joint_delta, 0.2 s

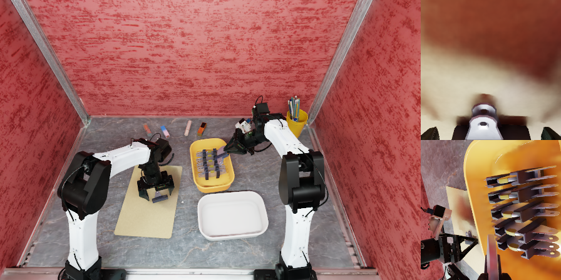R joints 7 119 101 -57 -45 20, 429 -133 152, 9 71 -69, -8 -69 -72, 7. L joints -25 119 83 -63 8 -43, 298 136 27, -20 -6 -98, 30 -95 -1, 79. Camera -128 -62 888, 63 0 -77, 0 -100 0

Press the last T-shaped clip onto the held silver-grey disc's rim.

R500500500500500500493 L498500488515502500501
